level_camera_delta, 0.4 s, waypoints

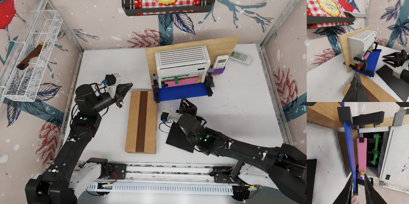R 82 706 299, -13 33 94, 3 -94 33, 25. L -145 601 335, 77 17 61, 62 -1 -78, 0. Camera 853, -7 92 39, 100 8 0

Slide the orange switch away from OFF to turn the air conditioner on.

R506500491499511528500 L541518534501499499500
